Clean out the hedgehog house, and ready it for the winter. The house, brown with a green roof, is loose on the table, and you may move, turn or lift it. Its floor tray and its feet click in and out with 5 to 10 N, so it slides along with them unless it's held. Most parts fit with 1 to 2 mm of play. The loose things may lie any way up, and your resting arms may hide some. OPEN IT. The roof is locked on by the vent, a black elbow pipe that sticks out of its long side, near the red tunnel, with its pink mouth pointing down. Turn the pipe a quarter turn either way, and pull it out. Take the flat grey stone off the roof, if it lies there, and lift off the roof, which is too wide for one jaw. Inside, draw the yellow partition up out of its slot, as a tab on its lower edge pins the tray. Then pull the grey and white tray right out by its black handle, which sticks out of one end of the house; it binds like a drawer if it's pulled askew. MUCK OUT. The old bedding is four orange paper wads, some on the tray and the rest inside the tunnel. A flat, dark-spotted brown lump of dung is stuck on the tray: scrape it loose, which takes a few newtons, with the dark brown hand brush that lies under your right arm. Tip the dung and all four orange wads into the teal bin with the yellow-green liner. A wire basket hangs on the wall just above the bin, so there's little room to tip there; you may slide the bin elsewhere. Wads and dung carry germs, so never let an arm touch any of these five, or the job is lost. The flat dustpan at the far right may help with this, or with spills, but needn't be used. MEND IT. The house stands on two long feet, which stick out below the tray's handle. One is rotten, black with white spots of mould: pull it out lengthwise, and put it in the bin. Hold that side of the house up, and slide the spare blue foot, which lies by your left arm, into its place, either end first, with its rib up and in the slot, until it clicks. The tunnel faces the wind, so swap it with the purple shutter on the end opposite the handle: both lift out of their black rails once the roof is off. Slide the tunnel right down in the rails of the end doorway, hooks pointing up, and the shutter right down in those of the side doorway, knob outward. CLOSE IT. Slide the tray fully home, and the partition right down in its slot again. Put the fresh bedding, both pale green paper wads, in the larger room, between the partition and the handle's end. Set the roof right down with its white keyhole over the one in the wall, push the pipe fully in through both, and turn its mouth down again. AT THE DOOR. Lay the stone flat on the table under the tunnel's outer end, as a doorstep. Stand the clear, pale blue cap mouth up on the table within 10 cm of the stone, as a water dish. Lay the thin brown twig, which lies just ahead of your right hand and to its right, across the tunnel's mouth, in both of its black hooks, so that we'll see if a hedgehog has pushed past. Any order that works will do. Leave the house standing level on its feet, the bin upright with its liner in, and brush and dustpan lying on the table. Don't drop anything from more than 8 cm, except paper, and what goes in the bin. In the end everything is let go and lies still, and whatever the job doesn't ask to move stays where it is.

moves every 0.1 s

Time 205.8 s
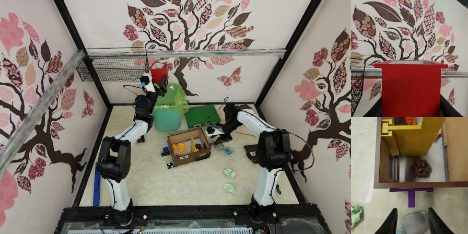C549 R552695369447583486474500597043 L480617419530456584592490461060

L500530511496500502490
L500528510495500502490
L500517506497500502490
L500503501
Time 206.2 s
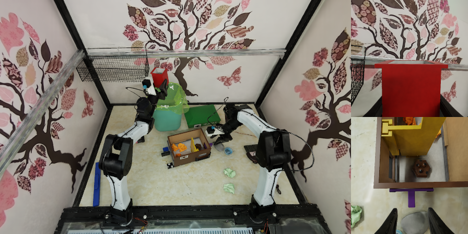C549 R552695369447583486474500597043 L480626422531461586592489462060

L500495498
L500495498
L500495499
L499495499
L499495499
L500496499
L500496499
L500496499
L500496499
L500496499
L500496499
L500497499
L500497499
L500497499
L500497499
L500497499
L500497499
L500497499
